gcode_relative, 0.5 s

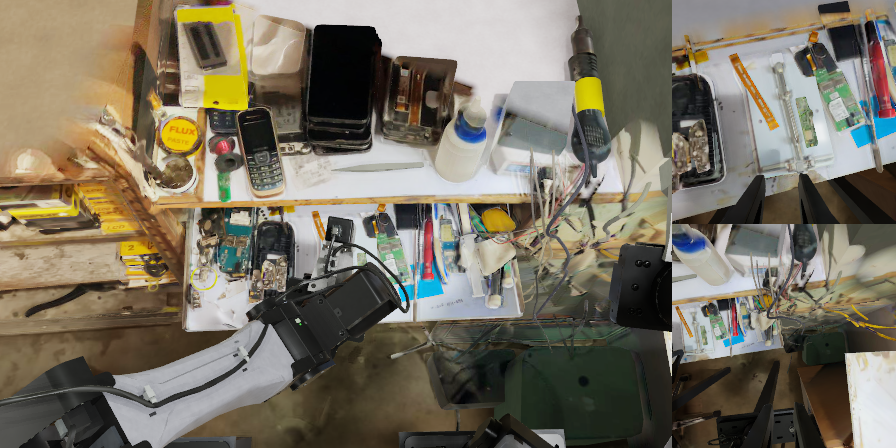R 181 -305 336, 41 -5 -91, -13 -99 0, 16. L 225 -28 79, 48 -15 -86, -21 -98 5, 26. Camera 58 -25 877, 31 -1 -95, -2 -100 0

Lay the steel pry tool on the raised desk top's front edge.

T1 G91 G1 X0.0 Y0.0 Z0.0 A0.0 B0.0 C0.0 S16.0
T2 G91 G1 X3.5 Y-103.8 Z-8.2 A-0.8 B0.3 C1.3 S25.7
